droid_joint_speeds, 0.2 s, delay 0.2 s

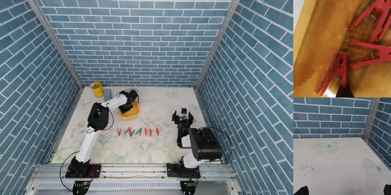R joints 1 89 10 71 13 -4, 359 -341 128, 97 -22 -13, -20 -97 11, 92. L joints -30 142 120 -66 -20 -69, 447 112 17, 20 28 -94, 63 -77 -9, 2. Camera -127 -67 879, 64 -1 -77, 0 -100 1

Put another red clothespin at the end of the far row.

[0.00, 0.00, 0.00, 0.00, 0.00, 0.00, 0.00, -0.02, -0.27, -0.02, 0.00, -0.05, -0.01, 1.00]
